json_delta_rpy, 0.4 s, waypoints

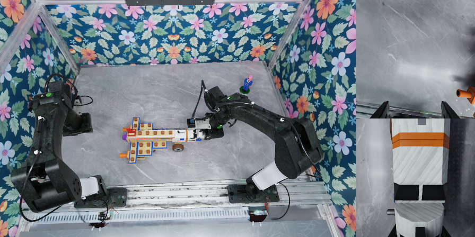R 236 -128 100, -1 30 -95, 100 2 0, 39. L 224 365 173, 14 3 -99, 17 -99 -1, 54. Camera -148 10 877, 51 -2 -86, -3 -100 1

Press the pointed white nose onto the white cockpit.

{"right": {"position": {"x": 0.8, "y": -0.1, "z": -3.3}, "rotation": {"roll": 0.0, "pitch": 0.1, "yaw": 0.0}, "grip": 0.00}, "left": {"position": {"x": 0.0, "y": 0.0, "z": 0.1}, "rotation": {"roll": 0.0, "pitch": -0.1, "yaw": 0.0}, "grip": 0.55}}
